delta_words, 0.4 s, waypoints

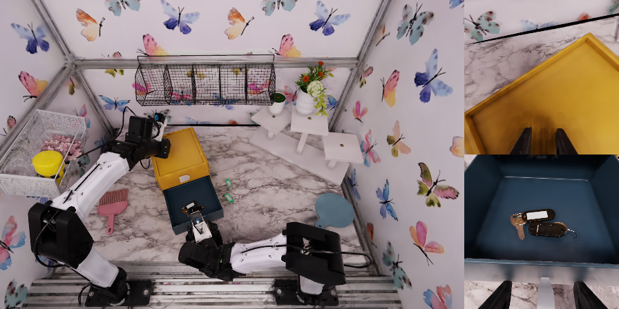R -110 794 300, -33 51 80, 92 -3 40, 57. L -251 657 567, 18 69 70, 97 1 -25, 21. Camera 893, 0 78 62, 100 0 0

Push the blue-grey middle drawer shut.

R left 21 up 20 away 59 tipaway 7 cw 2 tipleft 4 open 1 L left 5 down 26 near 14 tipnear 5 tipleft 1 close 1
